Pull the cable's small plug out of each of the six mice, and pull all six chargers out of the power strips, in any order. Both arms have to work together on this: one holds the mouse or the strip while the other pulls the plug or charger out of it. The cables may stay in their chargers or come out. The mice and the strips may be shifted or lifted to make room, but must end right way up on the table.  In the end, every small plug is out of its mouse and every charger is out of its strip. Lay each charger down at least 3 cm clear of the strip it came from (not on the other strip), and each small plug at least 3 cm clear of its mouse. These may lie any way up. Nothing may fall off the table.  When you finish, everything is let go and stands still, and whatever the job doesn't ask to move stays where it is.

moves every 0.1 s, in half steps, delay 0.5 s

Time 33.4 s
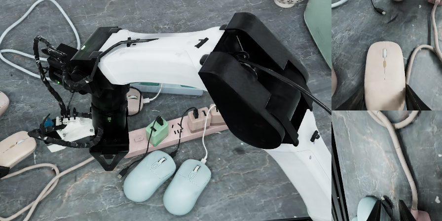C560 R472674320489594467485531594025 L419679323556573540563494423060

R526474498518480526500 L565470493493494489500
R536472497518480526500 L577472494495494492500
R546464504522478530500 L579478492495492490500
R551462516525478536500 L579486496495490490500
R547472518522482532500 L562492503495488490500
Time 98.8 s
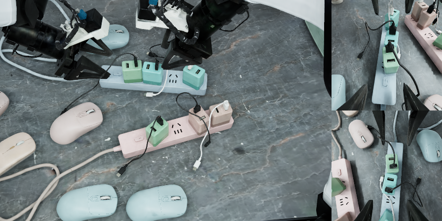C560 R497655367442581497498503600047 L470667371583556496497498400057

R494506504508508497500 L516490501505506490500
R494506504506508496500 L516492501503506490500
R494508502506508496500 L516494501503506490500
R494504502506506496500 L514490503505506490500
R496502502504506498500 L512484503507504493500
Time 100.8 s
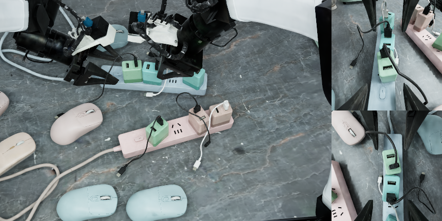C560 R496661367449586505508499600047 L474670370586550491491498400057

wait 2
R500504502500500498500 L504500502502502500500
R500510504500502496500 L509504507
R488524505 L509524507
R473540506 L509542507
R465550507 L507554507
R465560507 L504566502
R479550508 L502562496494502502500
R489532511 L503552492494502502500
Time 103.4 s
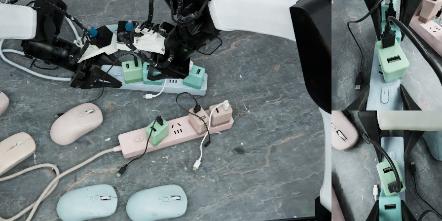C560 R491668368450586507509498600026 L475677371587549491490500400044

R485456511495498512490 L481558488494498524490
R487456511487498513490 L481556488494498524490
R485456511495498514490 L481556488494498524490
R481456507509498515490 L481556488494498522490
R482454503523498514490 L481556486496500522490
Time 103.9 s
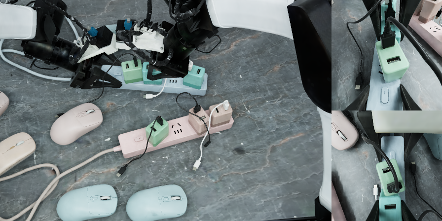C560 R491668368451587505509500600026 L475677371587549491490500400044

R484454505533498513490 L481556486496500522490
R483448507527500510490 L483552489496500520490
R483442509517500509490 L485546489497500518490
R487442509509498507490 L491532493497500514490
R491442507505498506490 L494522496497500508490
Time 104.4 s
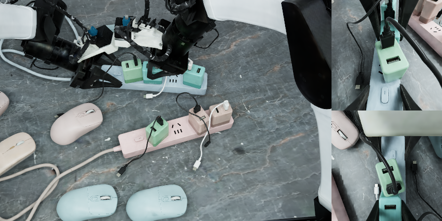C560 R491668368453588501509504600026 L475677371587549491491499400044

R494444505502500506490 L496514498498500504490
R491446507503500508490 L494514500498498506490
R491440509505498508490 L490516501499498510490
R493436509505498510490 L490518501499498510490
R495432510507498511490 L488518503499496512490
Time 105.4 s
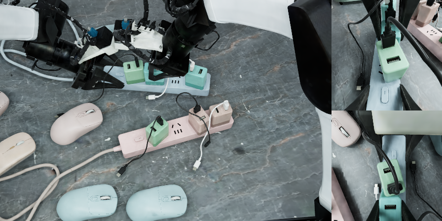C560 R492666367456590503509501600026 L477677370588546490488500401044

R491424511511498515490 L486520505501496514490
R489424511511498515490 L486518505501496514490
R489424511511498515490 L486518505501498512490
R491424511511498517490 L486518505501498512490
R491428511511498515490 L488516505501498512490
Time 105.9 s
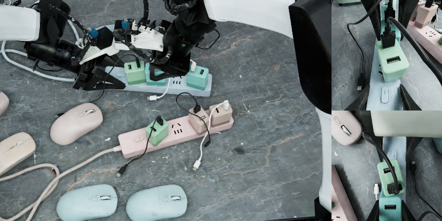C560 R492666366457590502509502600026 L477676369588545489488500401044

R491452507509498513490 L490514503501498508490
R492492497502498506490 L490512501500498506490
R501528490494498498490 L490512501500498506490
R509540489491500491490 L492512503502498506490
R509540489493500491490 L492512501500498506490
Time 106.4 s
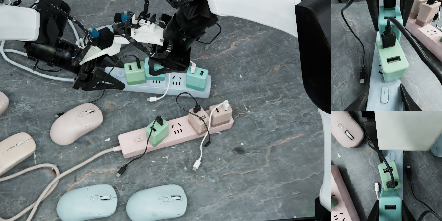C560 R492660367455589504509500600026 L477677370587547490489499401044

R509538491493502491490 L492512501500500506490
R507530493495502494490 L490512501500498506490
R504516498 L490512501500498506490
L492512503500498506490
R500498504 L492512501502500506490
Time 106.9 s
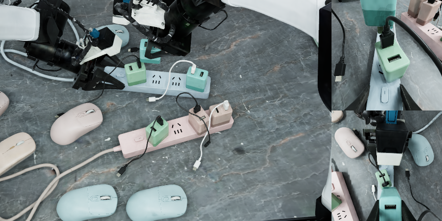C560 R490652369448585508509495600025 L477677370587548490489499401044

R502498504 L490512503502498506490
L492512501500498506490
L492512501500498506490
L492512501500500506490
L490512501500498506490
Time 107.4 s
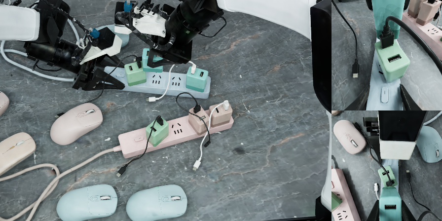C560 R491657368450587505508499600025 L477677370587548490489499401044

L490512501500498506490
R506484502510502499490 L496502500500500504490
R512470505520502498490 L500492498500500500490
R515466515534504497490 L500486498
R516460527546504500490 L500482498
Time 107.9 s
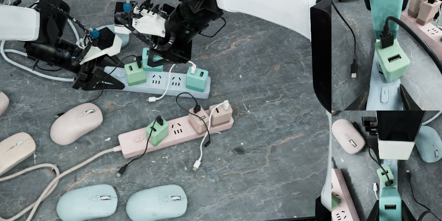C560 R491657368451587506509498600025 L477677370587548490489499401044

R517462560552504506490 L500480498500500500520
R521462588555506510490 L498476498500500500520
R514466581545504512490 L498476498500500500519
R529472585543504512490 L510456497499502486500
R539476585545502512490 L512454497497502484500
R545478586545502512490 L512454497497502484500
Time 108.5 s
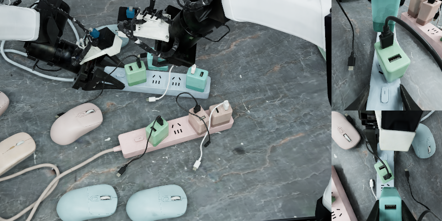C560 R494656368453587517510486598025 L477677370587548490489499401044

R555480585548502508490 L512454497497502484500
R556476581552500506490 L512454497497502484500
R554478573550498504490 L512456499499502486500
R559480569552498502490 L512456499499502486500
R560478571556500501490 L512458501501502486500
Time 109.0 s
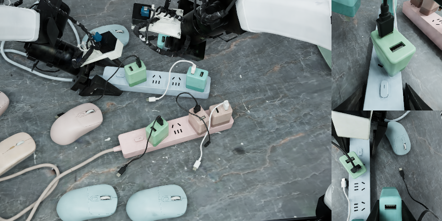C560 R500658380451580536514467593025 L475680370584554491490499401063

R555480565552500500490 L512458505503502484500
R553484568554500496490 L513462509505502484500
R554490577557500493490 L511472507505502486500
R543496566547500494490 L508484505503500490500
R538504571545502488490 L504494500
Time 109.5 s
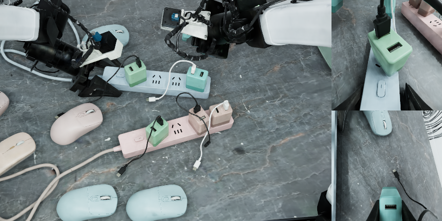C560 R513663390452571552517449584025 L475680369583554489490496401063

R527502582550504482490
R515508585544504481490
R509512585534506481490 L498506500
R506496571527504488490 L498506498
R506494553519504493490 L498506496
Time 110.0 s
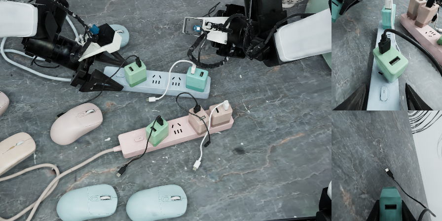C560 R524667399455558568516431570025 L476675370586549489489498401063

R508492531512502497490 L498508496
R506492523510502497490 L498510498
R507492519508502497490 L490508501
R507492519508502499490 L480510502502502504500
R510482505506500498514 L472510502
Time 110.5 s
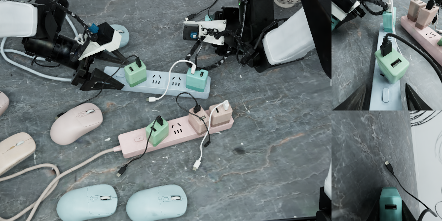C560 R525675409461552576509420560025 L477674370587548490489500401063

R513472489504500498515 L468510499
R513460467490494501513 L478508500
R512444449478488502500 L488510499
R495426443467482505500 L496512496
R477428436459478505500 L500512496
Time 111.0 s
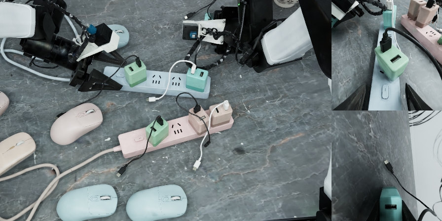C560 R525675410462551577508419558026 L475675370587548491490500401063

R459444431454476504500 L500512498
R452454424452476502500 L500514498
R450466418454478502500 L500514498
R445468409456478502509 L500518496
R447462407458480503509 L500518496
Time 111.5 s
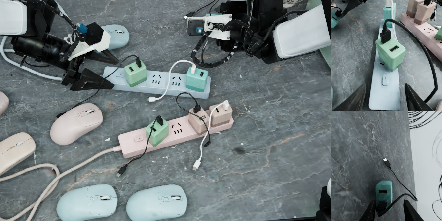C560 R526667404459557571507424565039 L472674370587548491490501401063

R447454407457482505505 L498516496
R449448406459484507500 L498510498
R454450400457484507500
R458456396457486507500
R452464396455486508500
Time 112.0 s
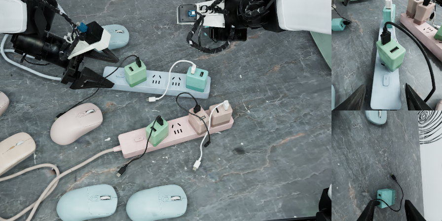C560 R518658395451571551498441581045 L472674371587549491489501401063

R446470395453486508500
R449474408457486509500
R440488427459488511500 L500500502500500500493
R434508447459490511500 L500500502500500500493
R433522458457490509500
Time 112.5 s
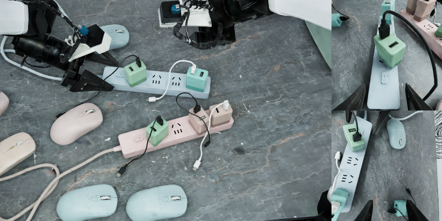C560 R508651381446579530490459590047 L471676370586550490489499401063

R447522464463492505500
R460518469467494505500
R468512473473494506500
R472514480475494506500
R474516480477494506500
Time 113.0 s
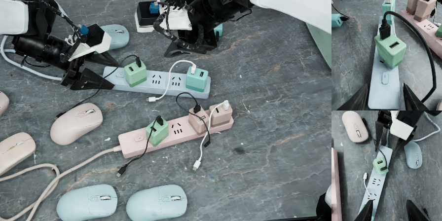C560 R496649370441580510483476596047 L471676370586550490489500401057

R478512478479496506500
R480508478482496505500
R479504482482496505500
R477504484484496505500
R479508482482496505500
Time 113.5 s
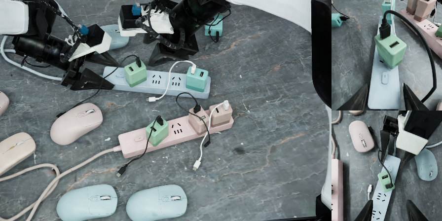C560 R489654369440580498480487597047 L471676370586550490489499401057

R486504479484496505500
R490500479486496505500
R492496479486496503500
R494494479488498503500
R493494481488498503500
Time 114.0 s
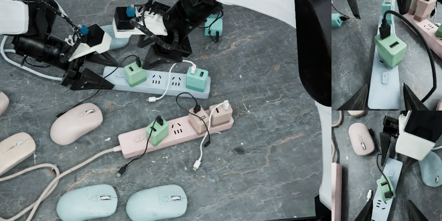C560 R486657369440579494479492597047 L471676370586550490488499401057

R496496480488498503500
R495498482490498503500
R497498488492498501500
R496500494
hold
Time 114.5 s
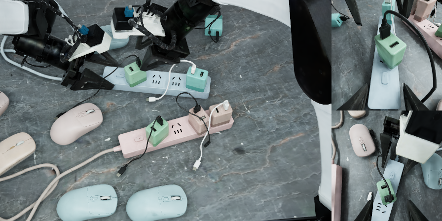C560 R486658369439579492478493597047 L471676370586550490488499401057

hold
hold
hold
hold
R492524501 L502506498
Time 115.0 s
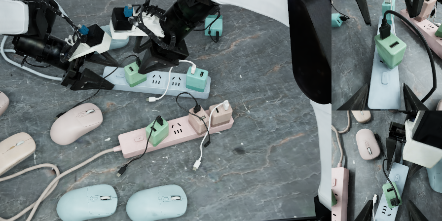C560 R485658367438578487477498597047 L471676370586550490488499401057

R484548503500500502500 L504512498500502496500
R480562504 L502518498
R482568503 L502520498
R488546503 L504510502
R492520505 L504500502
R496506506 L504496502
R500504504 L504496502
R502504502 L504496502
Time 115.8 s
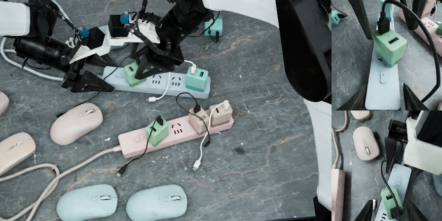C560 R483664366438577486477500597047 L471678370586550489488498401057

R502506500 L502496502
R502504498502500500460 L502496500502500496460
R502502498502500500460 L502496500500500496460
R502500500500500500472 L502496498500500496460
R502500498502500500475 L502496498500500496460
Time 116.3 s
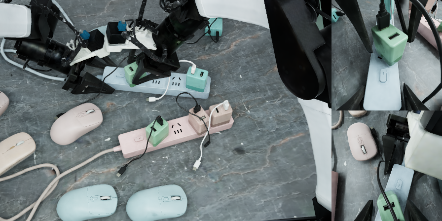C560 R481667367438577486477499597047 L471679370586550489488498401057

R502500500502500500475 L504496498500500498460
R502500500502500500475 L504496498
R502498500500498498490 L493520493497500508490
R500496500498498500490 L485544489497500518490
R496476504498498504490 L483546489496500520490
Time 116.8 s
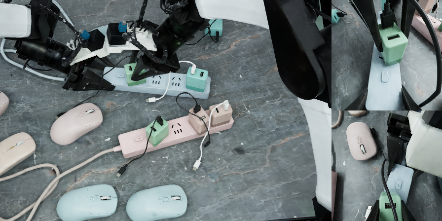C560 R481668367437577486477499597026 L471679370586550489488500401044

R490458505499498508490 L483548489496500520490
R489454507499498508490 L483548489496500520490
R487454507499498508490 L483548489496500522490
R487452509501496508490 L481548490496500524490
R487454511493496509490 L481550492496500524490
R487454513483496511490 L479550492496500526490
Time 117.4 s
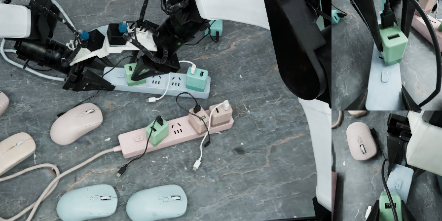C560 R481668367437577487477498597026 L471679370587549489488500401044

R485454511493498511490 L481548492496500524490
R484454505505498514490 L481546492498500524490
R482454503517500515490 L481546492500500524490
R484454503529500512490 L481546492500500524490
R483446507521500510490 L482542495498500522490
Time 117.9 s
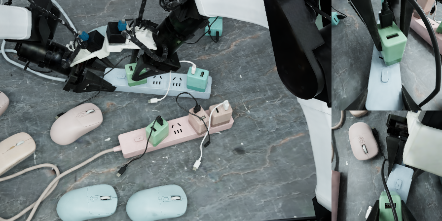C560 R481667367439578484477502597026 L472679370587547489488499401044

R483440511513500507490 L484536495498500520490
R487442511505500506490 L486528497497498516490
R489442511506498504490 L488524499497498514490
R489444509504498506490 L490518499497498512490
R491444511502500506490 L492512501497498510490
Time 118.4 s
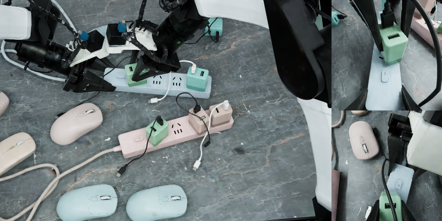C560 R481667366439578486476499597026 L472679370587547489488500401044

R489446511501500508490 L492508503499498508490
R491448511500500506490 L494504505499498508490
R489450511499500508490 L492506505499498508490
R489450513501500508490 L492508505499498510490
R489452511501498510490 L492510505499498510490
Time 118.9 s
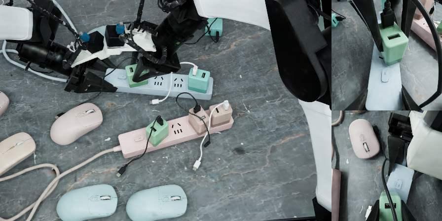C560 R482667366441580486477500597026 L473679369588547488487500401044

R487452513503498510490 L490510505499498510490
R487456511503498510490 L490512505499498512490
R485462509503498512490 L487516507501498514490
R483466509505498512490 L487518507501498516490
R483470509505498512490 L487518507501498516490
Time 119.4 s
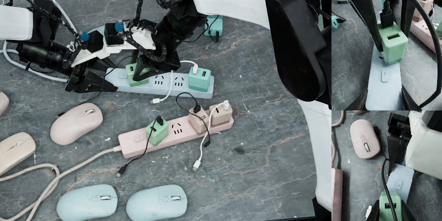C560 R482666366443580485477502597026 L473678369589545488487500401044

R500496502 L496502506
R512522497498502494490 L496502506
R516534497499502490490 L496502506
R516534497499502490490 L496502504
R514528499499502490490 L496502504
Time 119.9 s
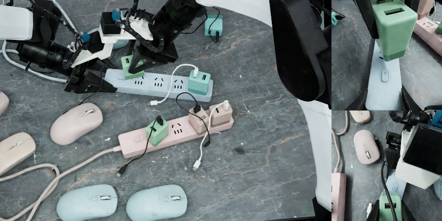C560 R480659367438577485476500597026 L473679369587547488487499401044

R512520503501502492490 L496502502
R508516505500502494490
R506514502
R504512500
R502510500
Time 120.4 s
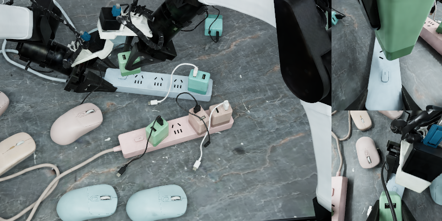C560 R479658366437576485476499597026 L472679369587548488487499401044

R502508500
R500506498
R500506498
R500506498
R500506498
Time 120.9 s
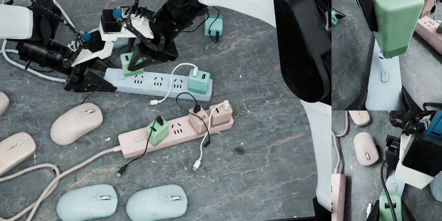C560 R480659367438577486476499597026 L472679369587548488487499401044

R500504498
hold
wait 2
R510484503510504501490 L500496500
R521468508520508500490 L500492498
R544458526536514505490 L500488498
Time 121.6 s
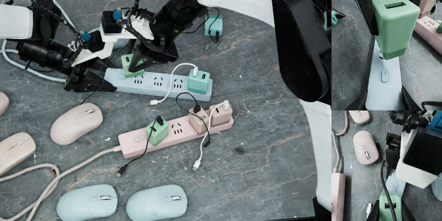C560 R480660367439578486477500597026 L472679369587548488487499401044

R554436549551518512490 L500482498
R563432569559518517490 L500480498500500500520
R562442581559516519490 L500478498500500500520
R554454577553512518490 L502476498500500500518
R560468571549510514490 L512468497499502490500
R569472570547510512490 L516468495499502488500
R573472566547510512490 L517468493497502486500
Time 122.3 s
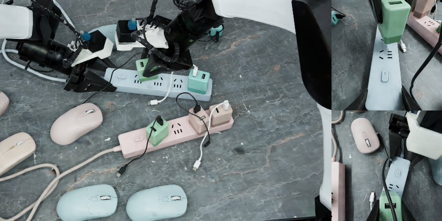C560 R489661366440580496482491598026 L472679369587549489487500401044

R550470550537506509490 L519468493497502486500
R551474542537506509490 L519468493497502486500
R557480541540506507490 L519468493497502486500
R575490540540508507490 L517470493499502486500
R559488537532508505490 L517470493499502486500
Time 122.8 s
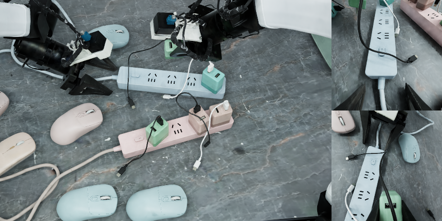C560 R503659378434572521493466594026 L470680370583554489488499401062

R560494533532508503490 L517470493499502486500
R562502527532508501490 L516472495499502486500
R576508526536512501490 L514472499501500486500
R556500523528510500490 L512476501503500488500
R552496526530508498490 L508482503503500492500
